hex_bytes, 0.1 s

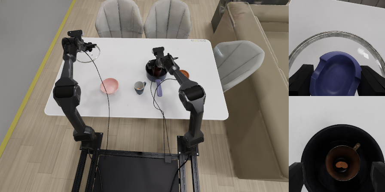R 81 796 682, -15 79 59, 98 3 21, 80. L -376 690 716, -8 76 64, 99 0 12, 52. Camera 955, -1 88 48, 100 1 0

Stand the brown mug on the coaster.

8018077FE800800800000800800800800800800DCC
